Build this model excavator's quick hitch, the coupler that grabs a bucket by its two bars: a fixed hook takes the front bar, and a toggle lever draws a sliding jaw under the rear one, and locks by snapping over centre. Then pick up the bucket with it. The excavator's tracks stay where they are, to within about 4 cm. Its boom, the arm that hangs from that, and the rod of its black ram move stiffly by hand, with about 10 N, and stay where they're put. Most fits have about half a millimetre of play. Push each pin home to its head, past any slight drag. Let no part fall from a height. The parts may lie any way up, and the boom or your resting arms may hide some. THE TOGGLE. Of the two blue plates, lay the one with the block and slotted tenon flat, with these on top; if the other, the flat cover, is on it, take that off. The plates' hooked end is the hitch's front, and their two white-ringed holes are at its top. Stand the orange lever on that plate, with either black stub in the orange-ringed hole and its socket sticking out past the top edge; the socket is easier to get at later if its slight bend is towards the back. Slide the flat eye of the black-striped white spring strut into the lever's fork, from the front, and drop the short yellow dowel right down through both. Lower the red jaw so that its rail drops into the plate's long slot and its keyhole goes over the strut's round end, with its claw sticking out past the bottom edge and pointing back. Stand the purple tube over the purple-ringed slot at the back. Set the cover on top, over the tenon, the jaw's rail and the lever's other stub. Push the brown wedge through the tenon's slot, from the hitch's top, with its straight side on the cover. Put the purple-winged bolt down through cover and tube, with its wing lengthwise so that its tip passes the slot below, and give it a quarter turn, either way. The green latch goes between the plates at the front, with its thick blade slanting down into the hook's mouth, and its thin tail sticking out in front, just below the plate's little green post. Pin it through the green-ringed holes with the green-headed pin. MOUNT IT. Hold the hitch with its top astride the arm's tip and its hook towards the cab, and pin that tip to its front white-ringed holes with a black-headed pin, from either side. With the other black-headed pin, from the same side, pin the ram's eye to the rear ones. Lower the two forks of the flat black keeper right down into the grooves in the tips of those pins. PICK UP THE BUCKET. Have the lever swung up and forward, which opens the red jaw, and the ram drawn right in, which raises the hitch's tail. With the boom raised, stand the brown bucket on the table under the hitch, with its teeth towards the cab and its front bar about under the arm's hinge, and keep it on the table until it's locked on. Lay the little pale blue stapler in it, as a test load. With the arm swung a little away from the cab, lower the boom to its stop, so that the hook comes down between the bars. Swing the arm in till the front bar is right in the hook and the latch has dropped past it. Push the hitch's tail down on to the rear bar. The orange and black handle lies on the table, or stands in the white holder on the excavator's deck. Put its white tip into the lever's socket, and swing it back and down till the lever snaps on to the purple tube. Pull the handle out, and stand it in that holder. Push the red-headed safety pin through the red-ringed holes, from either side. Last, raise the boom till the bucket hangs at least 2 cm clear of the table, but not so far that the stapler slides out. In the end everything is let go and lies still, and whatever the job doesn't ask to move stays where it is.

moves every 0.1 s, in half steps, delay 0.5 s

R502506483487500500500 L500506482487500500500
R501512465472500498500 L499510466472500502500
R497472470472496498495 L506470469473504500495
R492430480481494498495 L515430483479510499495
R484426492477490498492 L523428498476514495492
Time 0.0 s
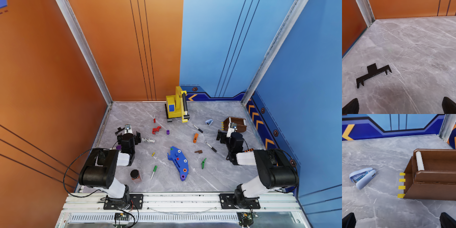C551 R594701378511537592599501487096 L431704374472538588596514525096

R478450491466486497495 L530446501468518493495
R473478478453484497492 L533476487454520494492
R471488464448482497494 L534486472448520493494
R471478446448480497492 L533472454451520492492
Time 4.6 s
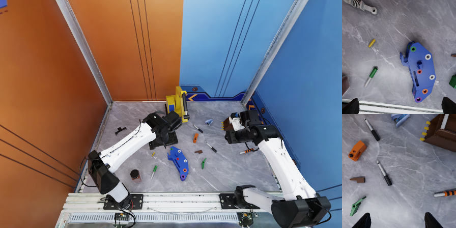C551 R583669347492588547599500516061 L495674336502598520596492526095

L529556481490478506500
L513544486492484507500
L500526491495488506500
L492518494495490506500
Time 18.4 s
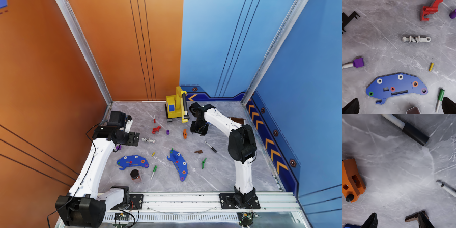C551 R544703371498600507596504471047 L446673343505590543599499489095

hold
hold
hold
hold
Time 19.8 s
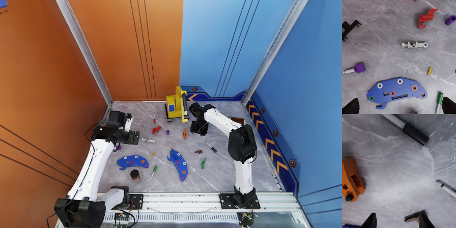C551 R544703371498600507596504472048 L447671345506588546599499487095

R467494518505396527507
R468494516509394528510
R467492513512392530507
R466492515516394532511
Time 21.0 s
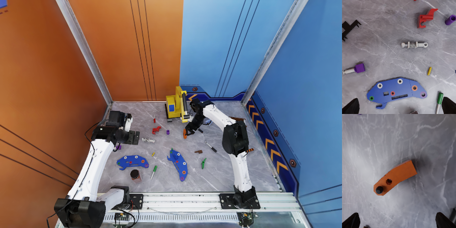C551 R534705379472596497553518583088 L447671345506588546599499487095

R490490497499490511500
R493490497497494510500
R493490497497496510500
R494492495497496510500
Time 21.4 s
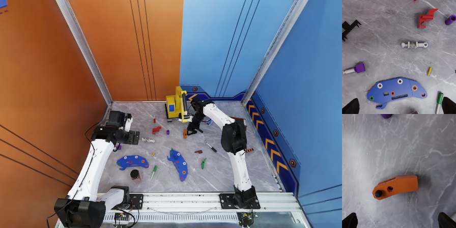C551 R532705382465593495524514596092 L447671345506588546599499487095

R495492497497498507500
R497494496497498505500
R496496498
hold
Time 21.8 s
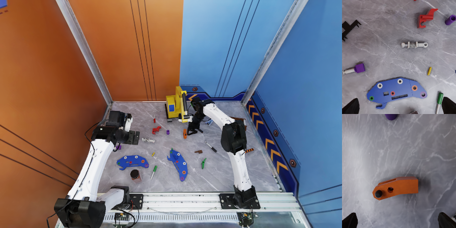C551 R532705382463593495519513597092 L447671345506588546599499487095

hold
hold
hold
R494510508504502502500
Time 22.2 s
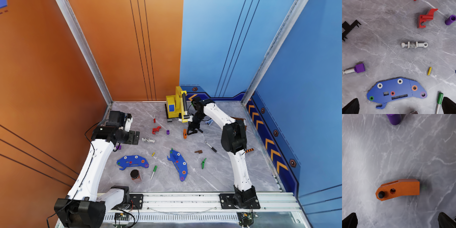C551 R531704382460592494518514597092 L447671345506588546599499487095

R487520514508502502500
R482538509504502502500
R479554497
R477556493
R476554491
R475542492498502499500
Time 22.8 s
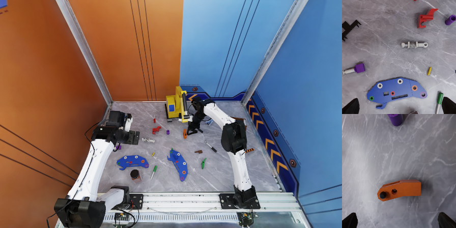C551 R531704382459591493517515597092 L447671345506588546599499487095

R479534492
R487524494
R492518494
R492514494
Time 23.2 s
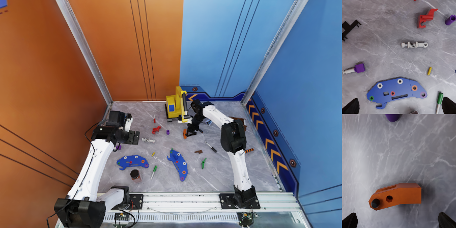C551 R530710382459591494517515597092 L447671345506588546599499487095

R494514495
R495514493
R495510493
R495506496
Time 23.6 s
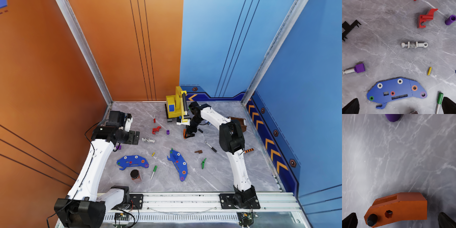C551 R528714381459591493517515597092 L447671345506588546599499487095

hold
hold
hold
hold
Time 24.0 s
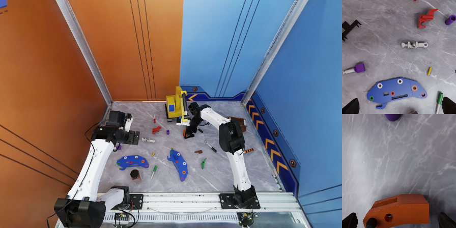C551 R527715381459591493518515597092 L447671345506588546599499487095

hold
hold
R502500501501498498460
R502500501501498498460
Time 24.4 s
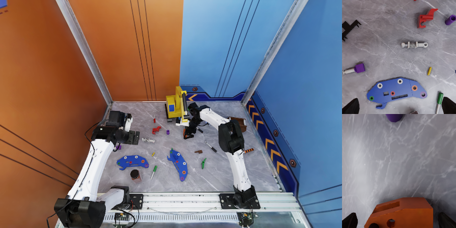C551 R526715380459591493518515597092 L447671345506588546599499487095

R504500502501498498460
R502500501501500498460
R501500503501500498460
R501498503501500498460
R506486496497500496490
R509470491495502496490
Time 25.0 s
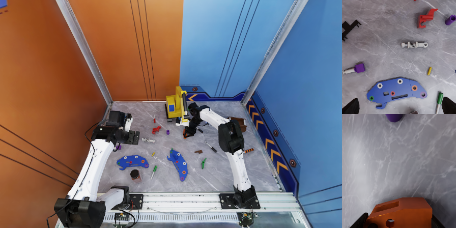C551 R526715380459591493518515597065 L447671345506588546599499487095

R531440500499514493490
R553414510504528491490
R585386508510540489490
R612358507517552488490
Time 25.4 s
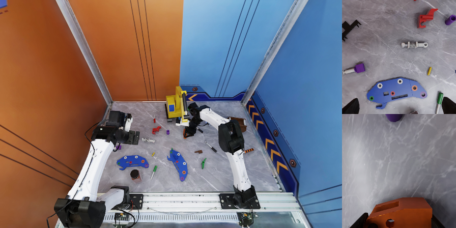C551 R527715380459591493518515597065 L447671345506588546599499487095

R630350493519558489490
R630364483517560488490
R627388468515560487490
R624404460512560488490
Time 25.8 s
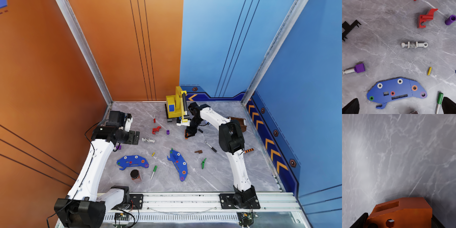C551 R530713379464593492524517596065 L447671345506588546599499487095

R622412450512560488490
R621412447514560489490
R619418437516562490490
R615424431518562491490
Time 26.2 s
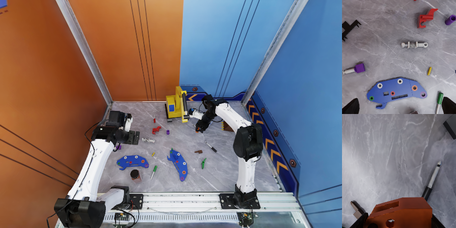C551 R549693379469595509550508587065 L447671345506588546599499487095

R597438431519560493490
R581448437520556494490
R539470452519542498490
R507486468520530501490
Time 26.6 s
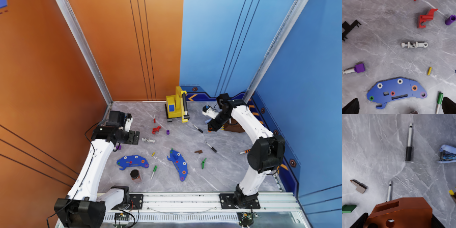C551 R567681371480596521572500569065 L447671345506588546599499487095

R454510485518512504490
R414522499517500506490
R383532499517488510490
R373534497516486512490
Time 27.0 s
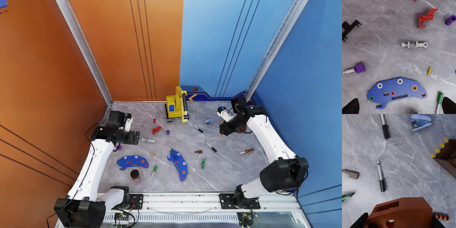C551 R581673359491594532588493547065 L447671345506588546599499487095

R371538482516484512490
R370538475515484514490
R374542462515484516490
R378542455512486517490
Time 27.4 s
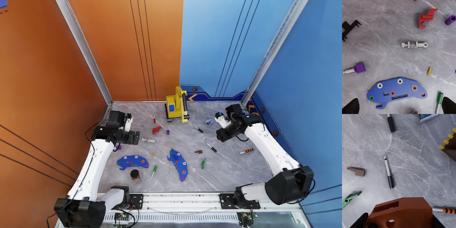C551 R573678353491594533589492545065 L447671345506588546599499487095

R385542443512486517490
R387542435511486519490
R399544429509484518490
R407544426509484518490
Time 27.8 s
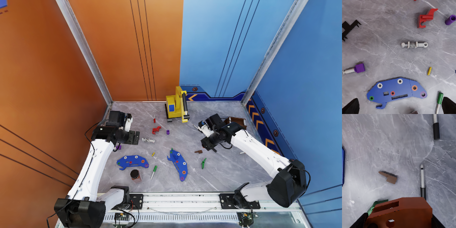C551 R552688345484594530581495559065 L447671345506588546599499487095

R431546449508488515490
R453548473508494515490
R477540498506502510490
R489530508507506508490
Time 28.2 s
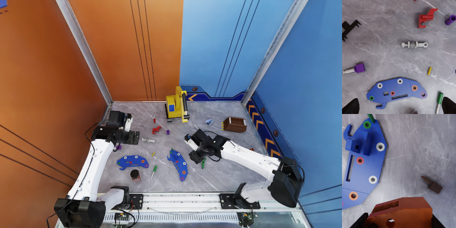C551 R534698331477594526570498571065 L447671345506588546599499487095

R487510514506506510490
R485498513508504511490
R483490512508504511490
R486490511506504510490
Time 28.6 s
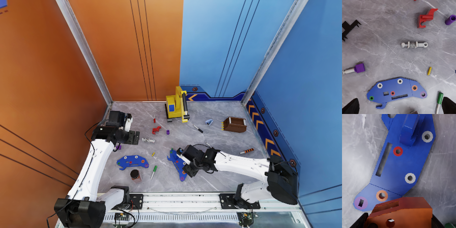C551 R527709319473594522562499578065 L447671345506588546599499487095

R489492510507504508490
R489492510505502507490
R491492509505502507490
R493492505505502504490
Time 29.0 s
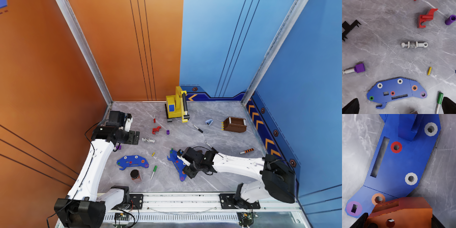C551 R527712319474594522563499577065 L447671345506588546599499487095

R496494505
R499494502
R499494502
R500496500
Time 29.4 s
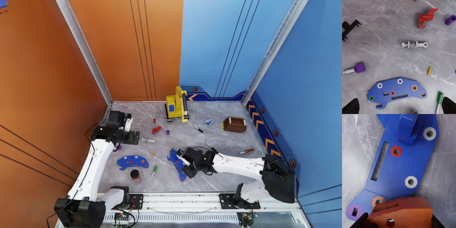C551 R526712319472593524564499577065 L447671345506588546599499487095

R500496500
R500496500
hold
hold
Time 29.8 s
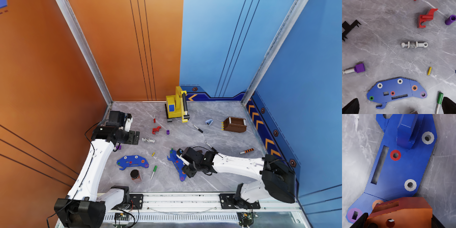C551 R525712320471592525565499576065 L447671345506588546599499487095

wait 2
R496500498499498502490
R494500495
R494500495
R493500497
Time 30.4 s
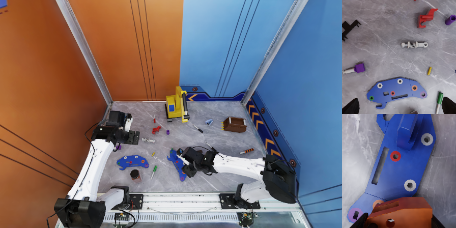C551 R525711320471592526565499576065 L447671345506588546599499487095

R495500497
R496500500
R496500500
R496500500
R496500498
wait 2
R496500498500498500490
R495502497
R496500498
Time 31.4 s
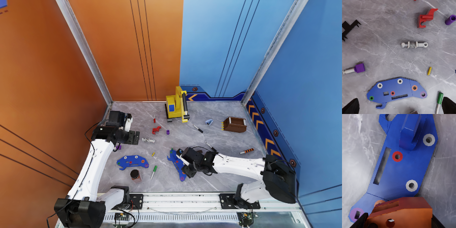C551 R525711320470592526564499577065 L447671345506588546599499487095

hold
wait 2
R499504502
R499506502
R500508500
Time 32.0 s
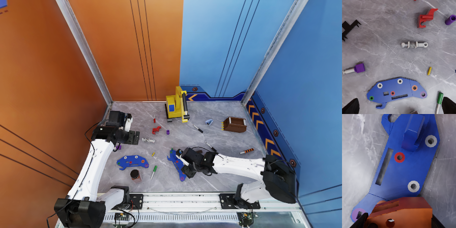C551 R524711319470592526564499577065 L447671345506588546599499487095

R502510501499498497490
R503514499
R505516498498500495490
R505518498496500494490
R505520498496500494490
R506518496496500494490
R505516498498500495490
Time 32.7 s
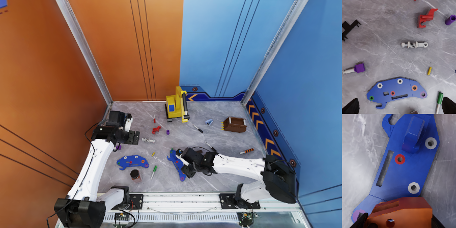C551 R524711320469591526564499577065 L447671345506588546599499487095

R505514498
R505512498
R505512498
R505512498
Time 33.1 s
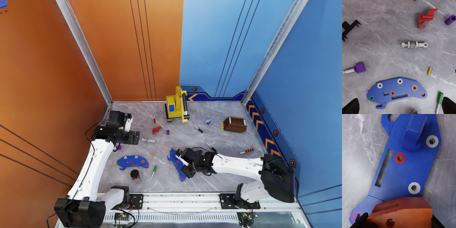C551 R524712320470592526564499577065 L447671345506588546599499487095

R505512498
R505512498
R505510498
R505510498
R505510498
R505510498
R505510498
R506510496
R506510496
R506510496
R506510496
R506510496
R506510496
R506506496
R508502497499504497490
R506496496498504499490
R506492496499504502490
R506492496
R506492496
R506492496
R506492496
